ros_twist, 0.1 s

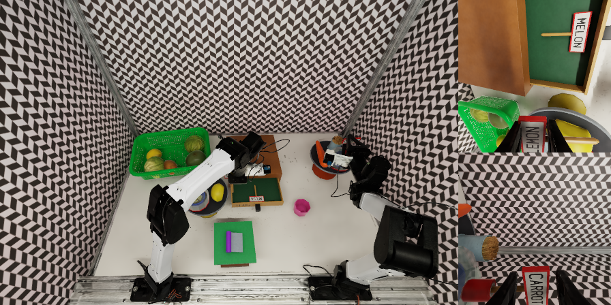R 450 -394 255, 100 2 1, -1 1 100, 40. L 351 37 193, 35 1 -94, -94 0 -35, 25. Camera -111 55 892, 63 1 -77, 0 -100 -2

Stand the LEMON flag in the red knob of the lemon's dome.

right_twist: {linear: {x: -0.117, y: -0.004, z: 0.010}, angular: {x: 0.01, y: 0.05, z: 0.00}}
right_gripper: {position: 0.041}
left_twist: {linear: {x: -0.032, y: 0.101, z: 0.167}, angular: {x: 0.01, y: -0.88, z: 0.00}}
left_gripper: {position: 0.000}
